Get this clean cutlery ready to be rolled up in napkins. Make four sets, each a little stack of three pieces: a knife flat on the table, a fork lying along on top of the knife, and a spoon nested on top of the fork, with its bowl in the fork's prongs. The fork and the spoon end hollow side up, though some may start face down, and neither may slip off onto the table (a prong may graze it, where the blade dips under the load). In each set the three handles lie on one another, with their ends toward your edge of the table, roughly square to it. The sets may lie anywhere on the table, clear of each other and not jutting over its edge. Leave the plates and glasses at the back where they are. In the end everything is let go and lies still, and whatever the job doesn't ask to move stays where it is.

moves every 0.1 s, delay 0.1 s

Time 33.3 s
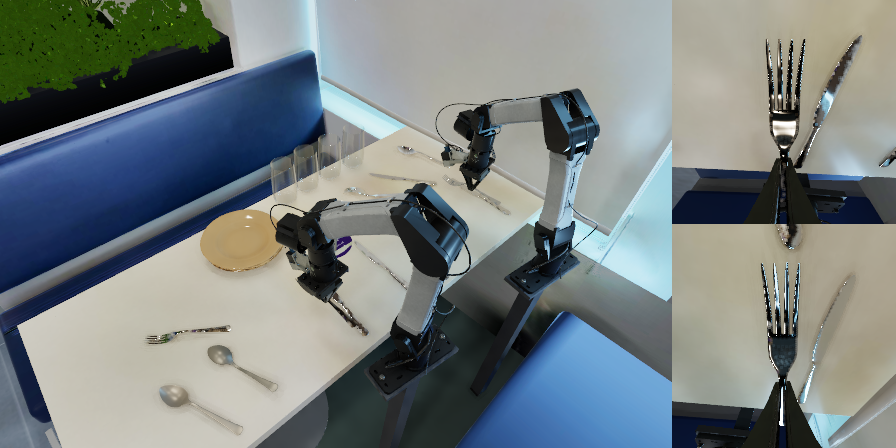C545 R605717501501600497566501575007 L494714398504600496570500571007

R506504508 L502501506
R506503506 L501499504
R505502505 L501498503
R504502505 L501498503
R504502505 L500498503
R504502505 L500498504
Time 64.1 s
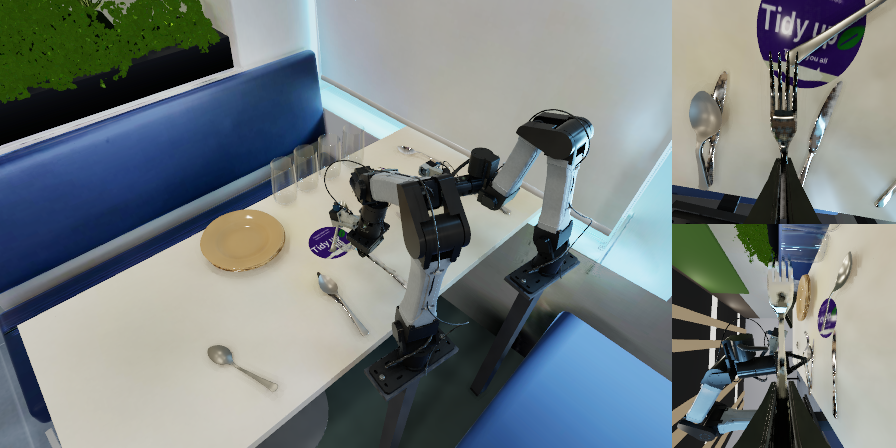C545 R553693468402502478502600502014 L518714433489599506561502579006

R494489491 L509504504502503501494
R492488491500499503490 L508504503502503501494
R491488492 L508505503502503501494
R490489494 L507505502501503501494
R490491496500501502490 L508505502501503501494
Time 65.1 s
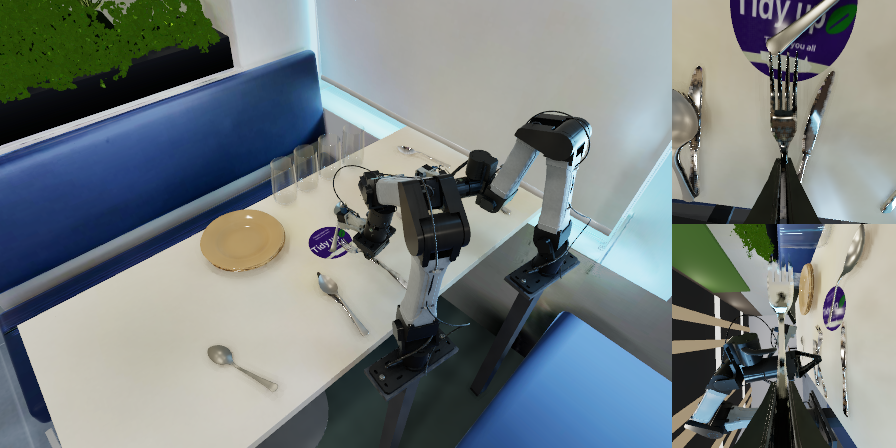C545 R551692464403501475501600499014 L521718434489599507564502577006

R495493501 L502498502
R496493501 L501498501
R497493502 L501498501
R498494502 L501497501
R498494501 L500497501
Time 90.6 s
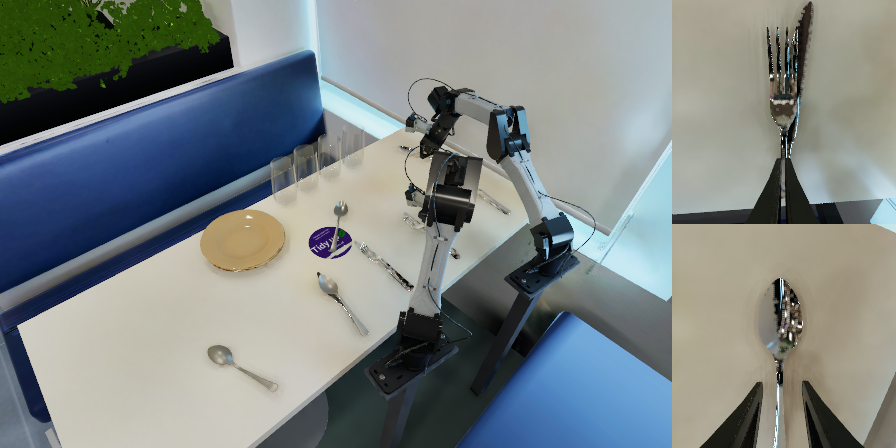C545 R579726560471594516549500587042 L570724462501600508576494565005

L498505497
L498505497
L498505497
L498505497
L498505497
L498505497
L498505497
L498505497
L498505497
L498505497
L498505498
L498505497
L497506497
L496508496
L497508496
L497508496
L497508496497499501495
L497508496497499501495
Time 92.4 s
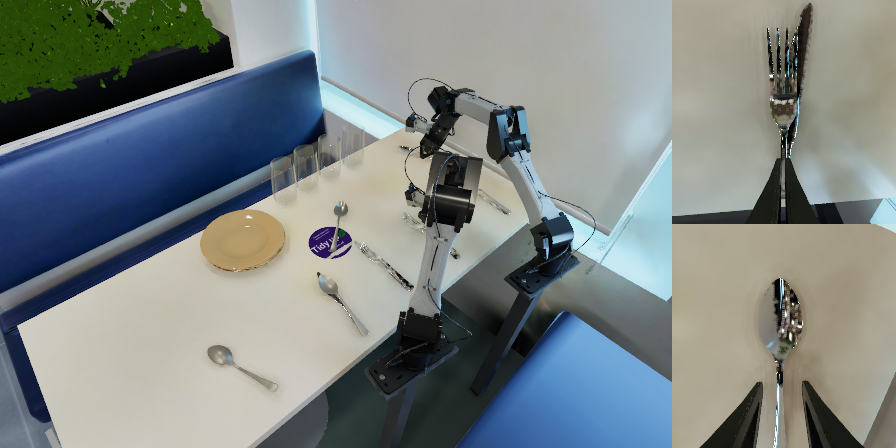C545 R579726560471594516549500587042 L570724462501600509576494565005

L497508496
L497507497
L497507497
L497507497
L497507498
L497507498
L497507498
L497507498
L497507498
L497507498
L497507498
L499498499
L500488500
L500485501
L504483510
L510481514506503499500
L514482513507505501500
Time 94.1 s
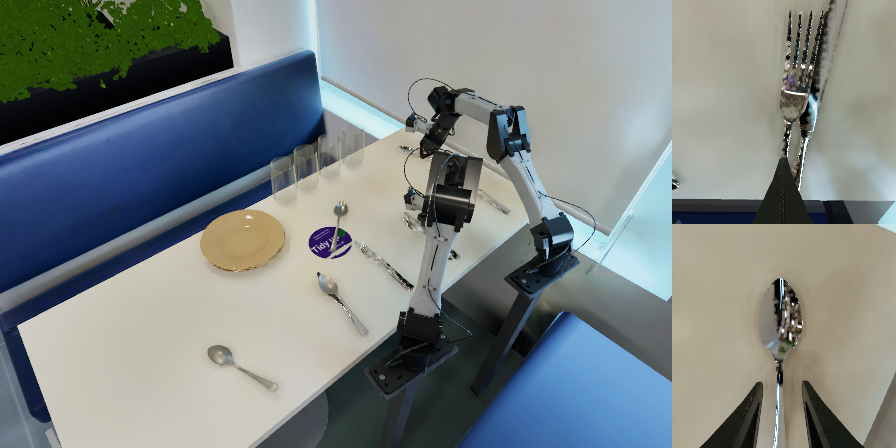C545 R579726560471594516549500587042 L569724457498600501576501565000

L500500500500500500500
L500500500500500500500
L498499501
L500494507
L500493509503499499500
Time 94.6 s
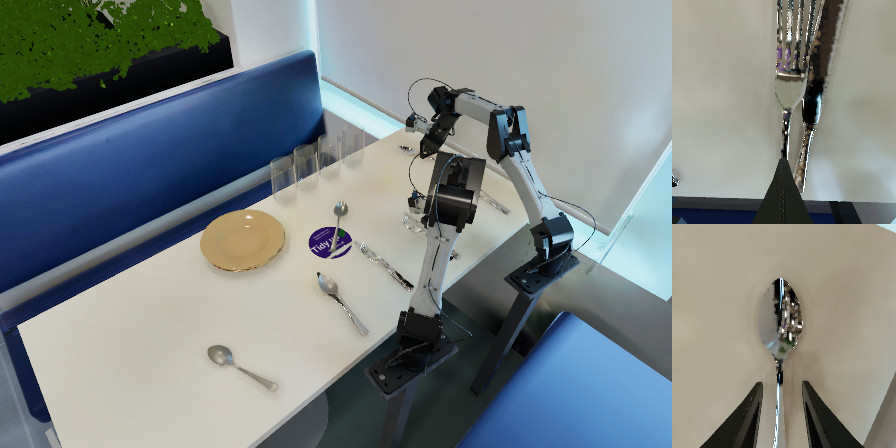C545 R579726560471594516549500587042 L570725454496600499578504563000

L500493509503499499500
L500493509503499499500
L501488509503500499500
L501484509503500499500
L501479509503499499514
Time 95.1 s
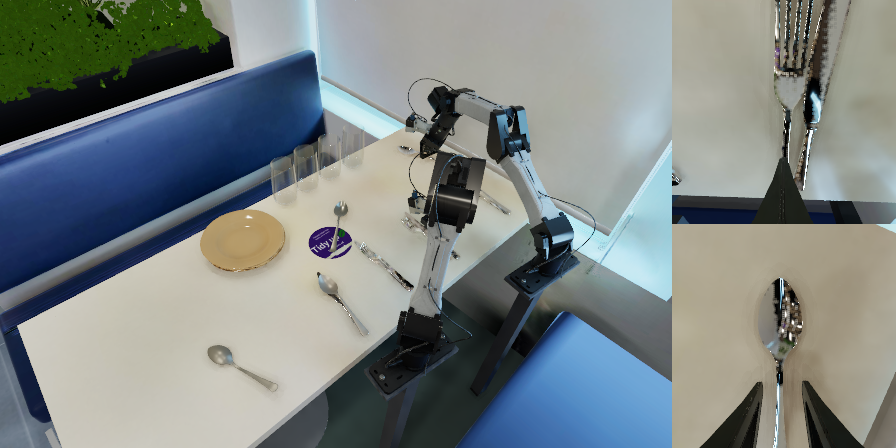C545 R579726560471594516549500587042 L570725454496600498578505563000

L501475509504499498512
L496476515505500497519
L492476519505500496511
L490477521506501496505
L492483519505501496500
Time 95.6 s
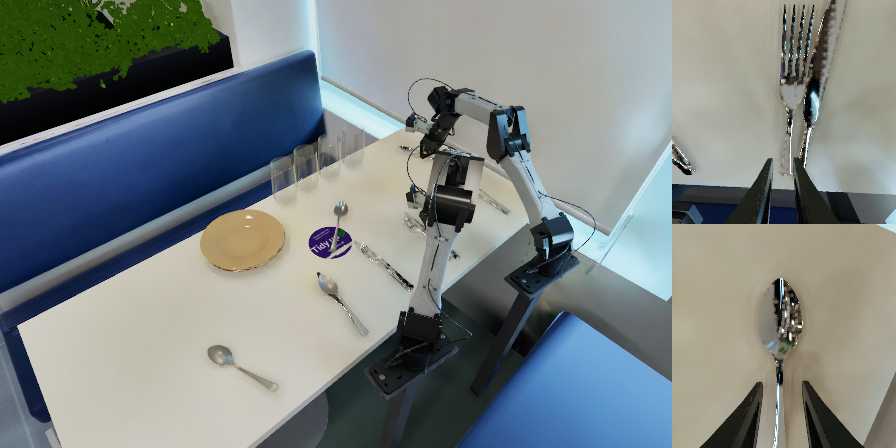C545 R579726560471594516549500587042 L567720457496600498577504564022

L495488515504502495500
L496490514503502495500
L496493513503502495500
L499494512503502496500
L501498509502502497500
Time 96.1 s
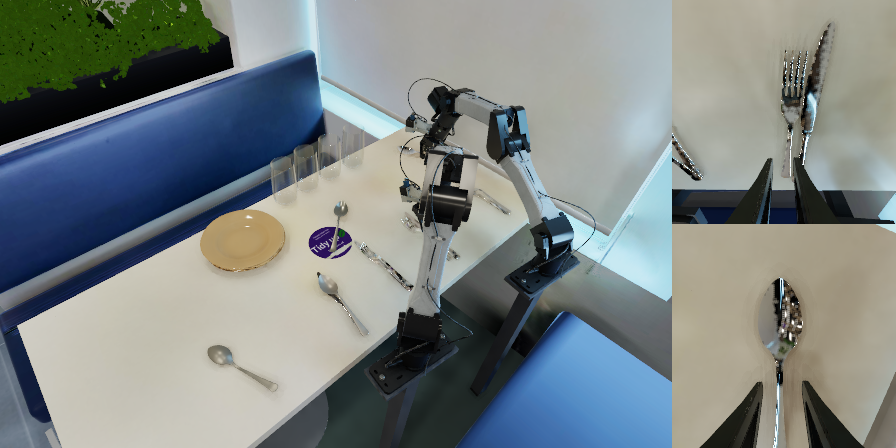C545 R579726560471594516549500587042 L564719459498600499578502563022

L502501508502501497500
L502500508502501497500
L502498508502501497500
L502498507502500497500
L502497507502500497500
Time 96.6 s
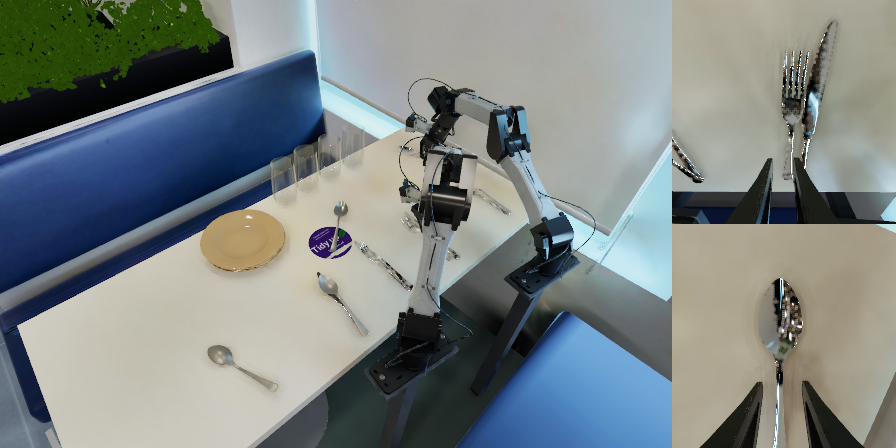C545 R579726560471594516549500587042 L564720459498600499578502562022

L502497507502500497500
L502497508502500497500
L502497507502500498500
L502497506
L502497504
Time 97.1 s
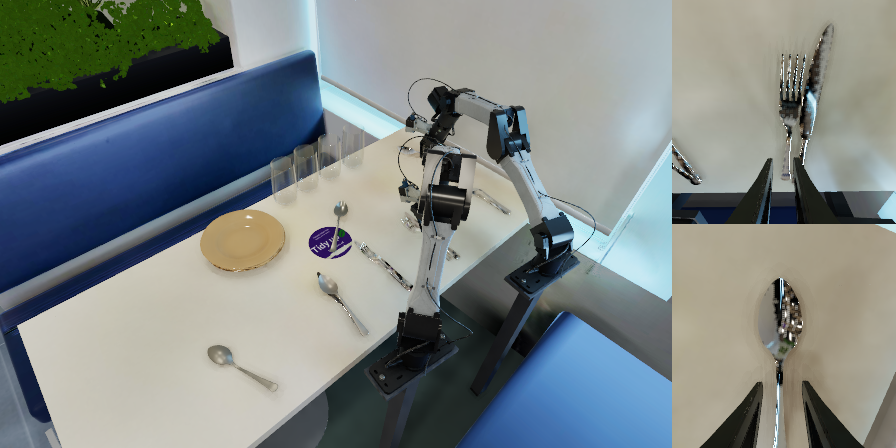C545 R579726560471594516549500587042 L564719461500600500578500562022

L501498503
hold
hold
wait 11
L502507498500501500500
L504512497500502500500
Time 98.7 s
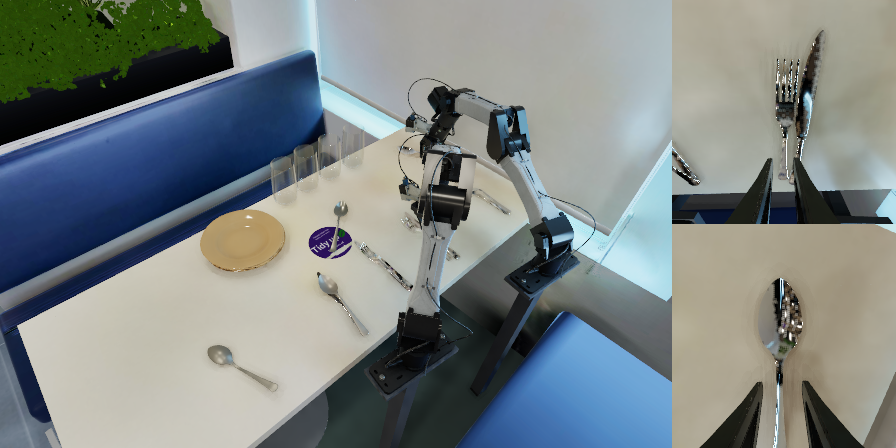C545 R579726560471594516549500587042 L565719462500600501578499562022

L504517494
L503519488497503501500
L503518487497502501500
L503516487497502501500
L504515487497502501500
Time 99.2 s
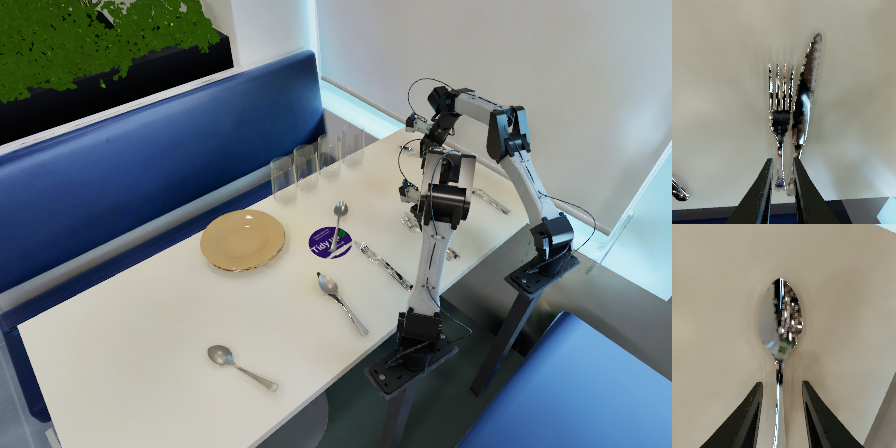C545 R579726560471594516549500587042 L565723463501600504579497562022

L504515487497503501500
L504515487497503501500
L504514487497502500500
L504512488497502500500
L503509489497502501500
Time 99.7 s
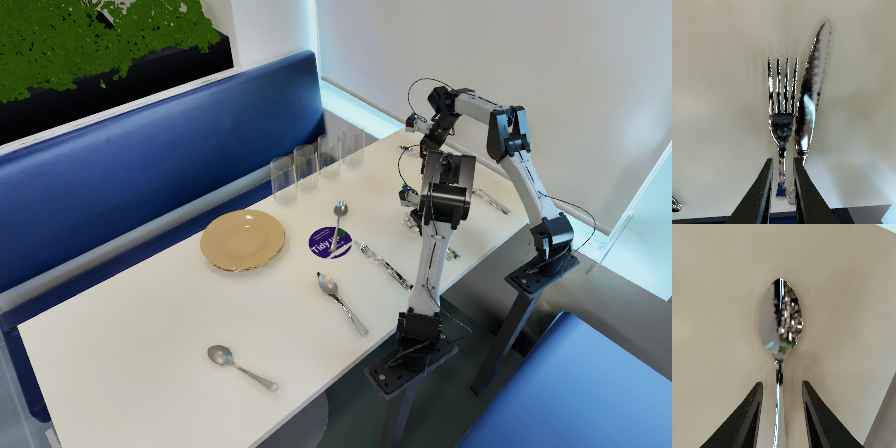C545 R579726560471594516549500587042 L565726462501600504579497561022

L503508489497502501500
L503507489497502501500
L503507489497502501500
L504507489497502501500
L503505492
L502503496
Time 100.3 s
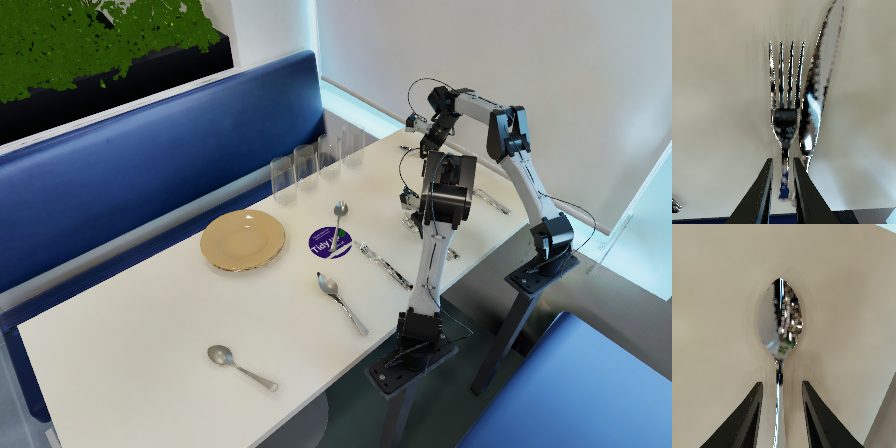C545 R579726560471594516549500587042 L566727460500600502580499560022

L500502498
hold
hold
hold
hold
L500500500500500500477
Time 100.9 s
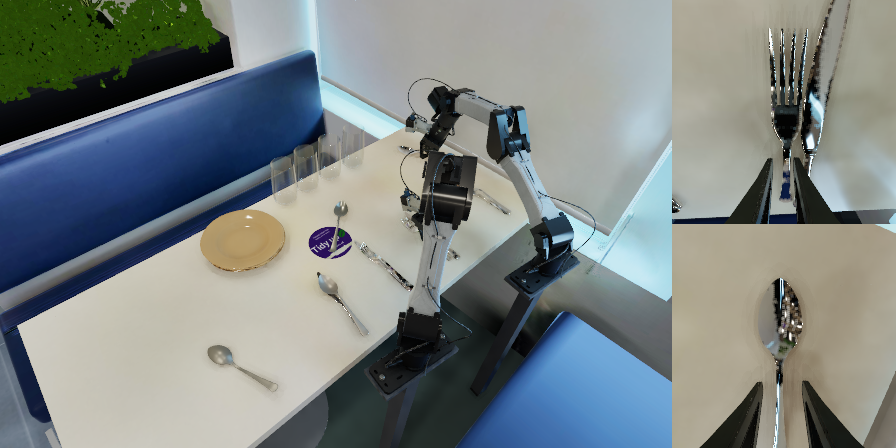C545 R579726560471594516549500587042 L566728459500600501580499560022

L500500500500500500477
L500500500500500500494
L500500500500500500494
L500485500499500500494
L500469499498500500494
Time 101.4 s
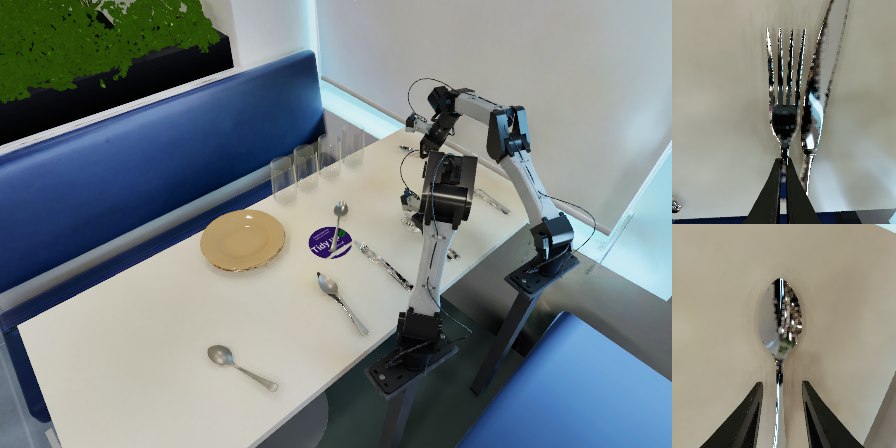C545 R579726560471594516549500587042 L566727459500600501580499560007

L491457509498496500494
L484450523503493499494
L477460529505490498494
L472476525503488498494
L474487519501489499494
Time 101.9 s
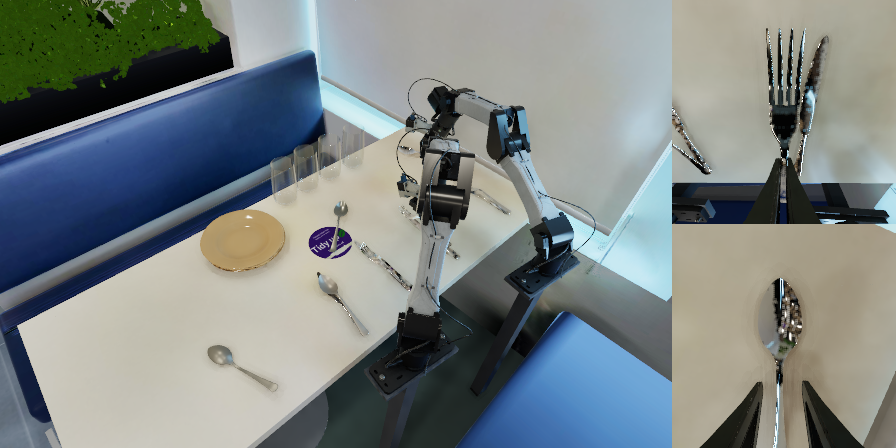C545 R579726560471594516549500587042 L560714463500600497576502565007

L482492514501491499494
L491496510501494499494
L497498508502496499494
L499500507502497499494
L500501505
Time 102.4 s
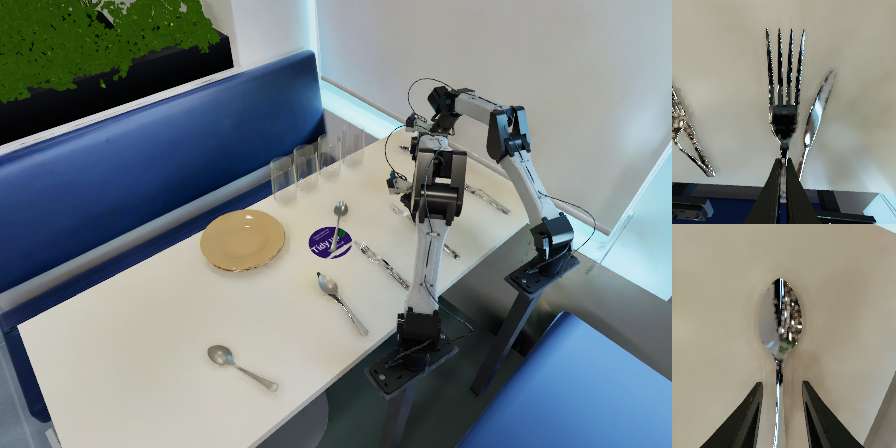C545 R579726560471594516549500587042 L557715465500600496573503568007

L501503505502498499494
L501505503
L501507501
L501505500
L501502500
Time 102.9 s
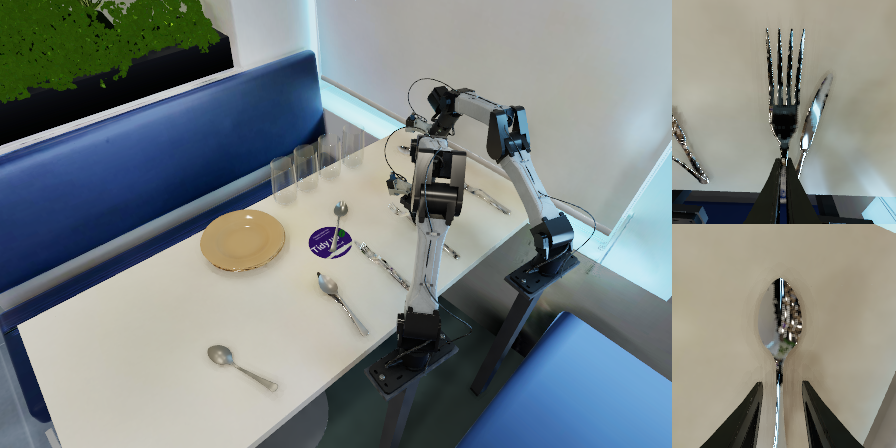C545 R579726560471594516549500587042 L558718466501600497573501568007

hold
hold
hold
L515501498500502500494
L527504495500506500494
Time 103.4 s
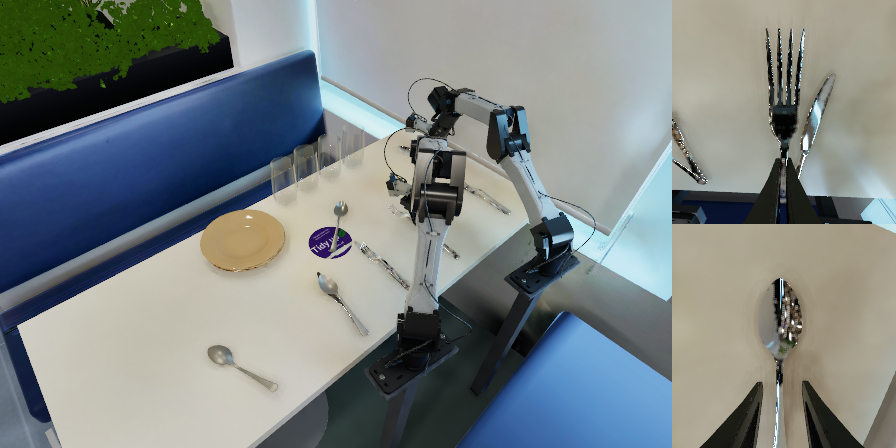C545 R579726560471594516549500587042 L559718466501600497573501569007

L533505493500508500494
L528508492500507501494
L520508493500504501494
L514508494500503501494
L510506495
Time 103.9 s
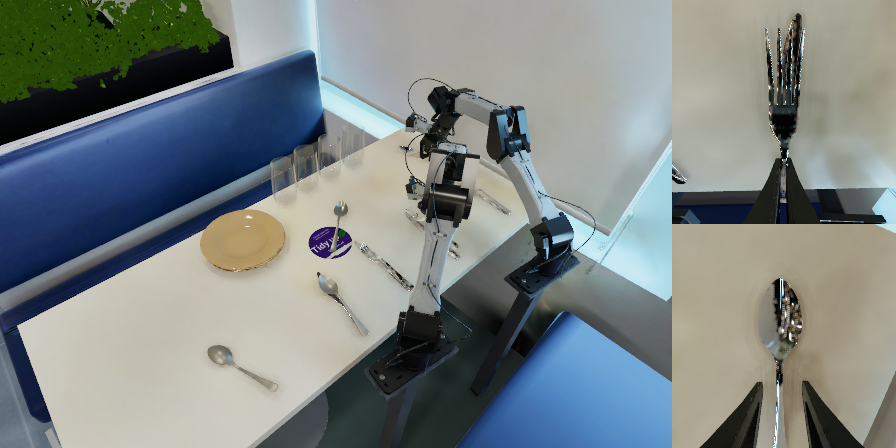C545 R579726560471594516549500587042 L571721463501600498579500561007

L507505496500501501494
L503506498
L500507499
L498508499
L497507498
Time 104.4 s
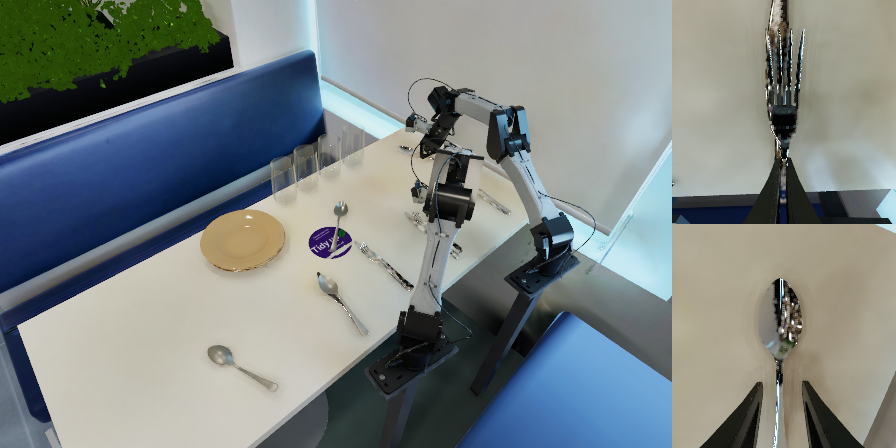C545 R579726560471594516549500587042 L574723462501600498580500560007

L497506498
L497506499
L498504499
L498502499
L498501500
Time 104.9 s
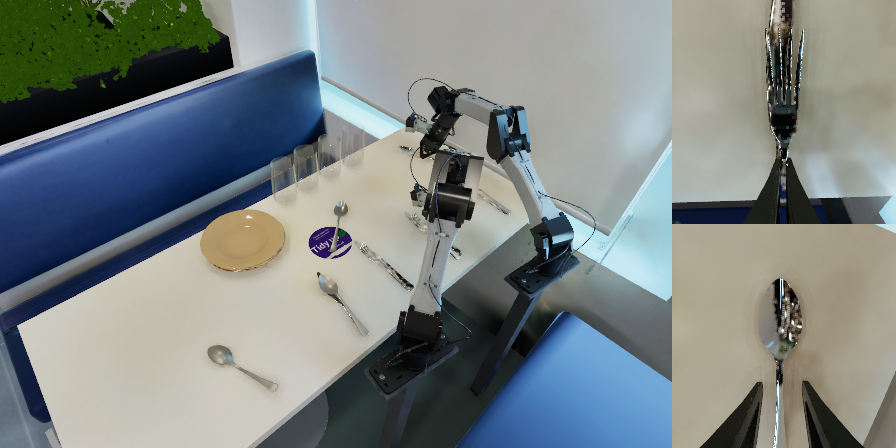C545 R579726560471594516549500587042 L573725461501600498580500560007

L498500500
L498500501
L498500501
L498500501
L498500501
L498500501
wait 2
L498500499
L498500497
L499500497
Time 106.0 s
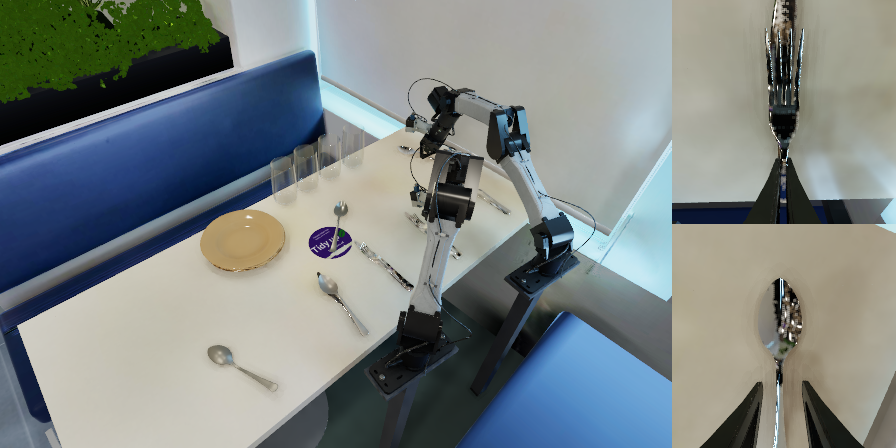C545 R579726560471594516549500587042 L573726461500600498580501560007

L499499498
L500498499
L500498499
L500498499
L500498499
L500498499
L500498499
L500498499
L500497499
L500497499
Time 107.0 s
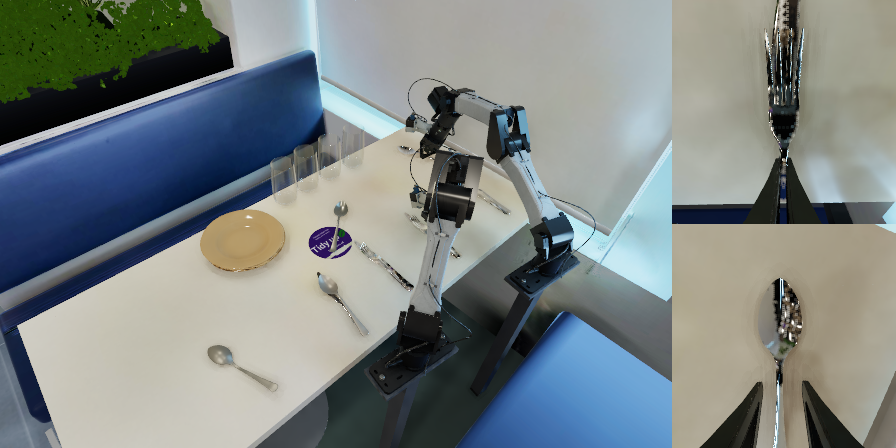C545 R579726560471594516549500587042 L573726461500600498580501560007

L500497499
L500498499
L500498500
L501498500
L501498501
L501498501501500499539
